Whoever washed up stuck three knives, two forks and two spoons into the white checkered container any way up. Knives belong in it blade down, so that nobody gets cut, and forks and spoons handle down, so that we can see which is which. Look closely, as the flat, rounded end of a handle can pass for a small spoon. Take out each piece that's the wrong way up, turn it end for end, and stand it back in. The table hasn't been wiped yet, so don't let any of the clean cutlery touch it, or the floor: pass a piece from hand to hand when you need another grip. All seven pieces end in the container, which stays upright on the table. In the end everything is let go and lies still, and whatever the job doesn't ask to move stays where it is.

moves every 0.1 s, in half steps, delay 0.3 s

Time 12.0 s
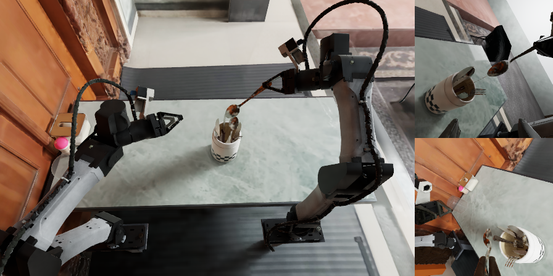C559 R541624371415544529552565555005 L479640352582523552547421460056

R475470491490504555496 L505492513488484442500
R476472499492510553496 L507488513489484440500
R477470507494516552496 L504486515489482440500
R472468503494516552496 L504488515487482440500
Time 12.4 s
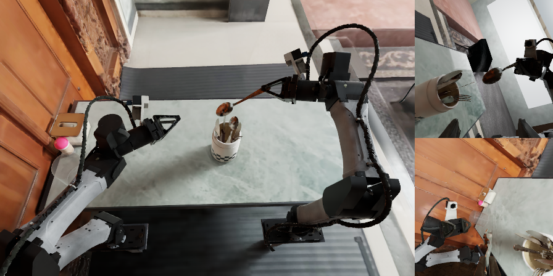C559 R540627370409525533538583542005 L479641352583506555528409468056

R470468499494518554496 L500488514487482438500
R468466494496520552496 L498488516489480438500
R471462493498520550496 L496488518489480438500
R477460491503518543496 L496486518489480440500
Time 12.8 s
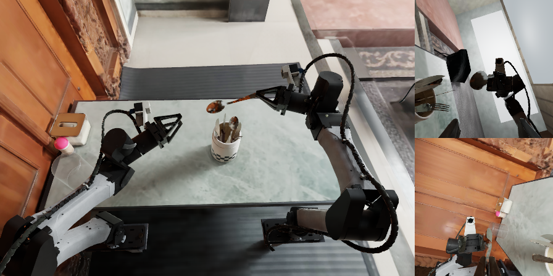C559 R537633370408509539520594526005 L482640352580488559505404474056

R483462492504516537496 L494482519491480441500
R493462493509512523496 L501474526493482451500
R498464496511508511496 L506472533494486461500
R504464496514504504496 L503472528497488472500
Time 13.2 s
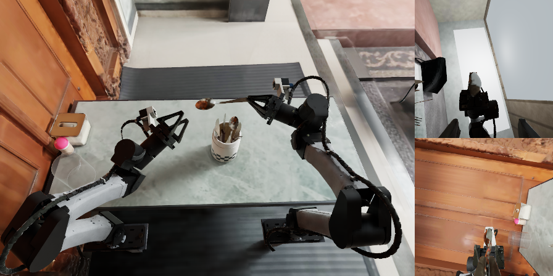C559 R531636369411494545502599516005 L485638354570471565481404478056

R503470494512502501496 L507474529498492484500
R503472494512502501496 L511492527495494493500
R503472494512502501496 L519508530492496501500
R503472494512502501496 L521520529489496505500
